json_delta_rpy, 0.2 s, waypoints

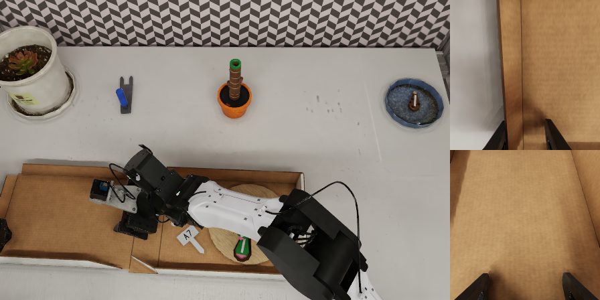R 282 215 16, 6 71 -71, 100 -8 0, 71. L 228 465 19, 24 1 -97, -5 -100 -2, 37. Camera -1 -5 851, 46 1 -89, 1 -100 0

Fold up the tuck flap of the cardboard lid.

{"right": {"position": {"x": -1.5, "y": -1.3, "z": -2.8}, "rotation": {"roll": -1.2, "pitch": 0.3, "yaw": 0.2}, "grip": 0.75}, "left": {"position": {"x": 1.1, "y": -16.7, "z": 5.2}, "rotation": {"roll": -1.7, "pitch": -0.6, "yaw": -0.3}}}
